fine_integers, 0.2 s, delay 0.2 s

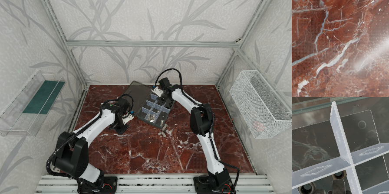R 533 -57 61, 42 18 -89, 71 -68 19, 12. L 267 205 108, 12 1 -99, -68 -73 -9, 37. Camera -117 51 886, 63 0 -77, 0 -100 0
53304,-5712,6079,27796,12541,7395,1193,26742,20459,10763,-28672,11342,-1652,3660

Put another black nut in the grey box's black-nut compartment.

53583,-5387,4510,27782,12543,7335,2440,26843,20147,10842,-28517,11718,-1654,3742
